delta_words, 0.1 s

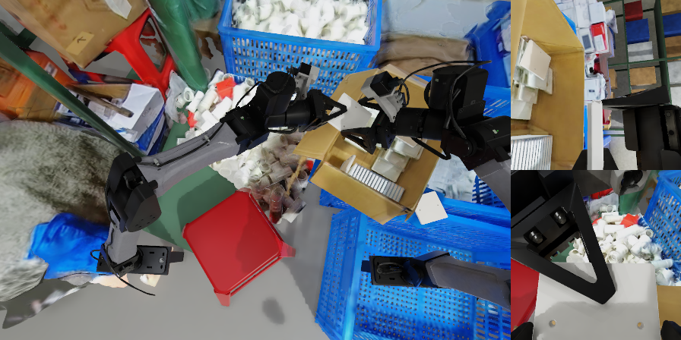R 219 519 293, -69 58 44, 54 1 84, 91. L 186 521 313, 97 19 17, 21 -97 -13, 9. Camera 803, -2 95 31, 100 2 0

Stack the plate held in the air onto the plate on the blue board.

R left 1 down 11 away 4 tipnear 1 open 1 L down 1 tipaway 0 close 9
